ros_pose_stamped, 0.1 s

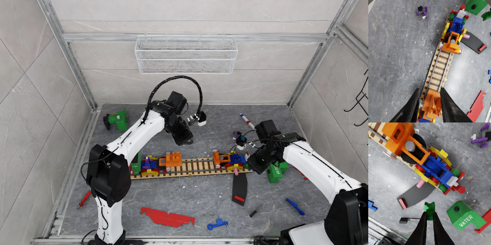R 282 -217 132, 20 14 -97, 68 -74 3, 12. L 377 41 187, 16 -45 -88, -92 -38 2, 36. Camera -120 65 888, 64 -1 -77, 0 -100 1
right_pose: {position: {x: 0.2824, y: -0.2170, z: 0.1315}, orientation: {x: -0.924, y: -0.363, z: -0.119, w: 0.029}}
right_gripper: {position: 0.0116}
left_pose: {position: {x: 0.3766, y: 0.0406, z: 0.1866}, orientation: {x: 0.808, y: -0.535, z: 0.198, w: 0.145}}
left_gripper: {position: 0.0359}

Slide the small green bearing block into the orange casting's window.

right_pose: {position: {x: 0.2965, y: -0.1908, z: 0.1452}, orientation: {x: -0.863, y: -0.486, z: -0.122, w: 0.056}}
right_gripper: {position: 0.0000}
left_pose: {position: {x: 0.3763, y: 0.0409, z: 0.1847}, orientation: {x: 0.808, y: -0.536, z: 0.196, w: 0.146}}
left_gripper: {position: 0.0349}
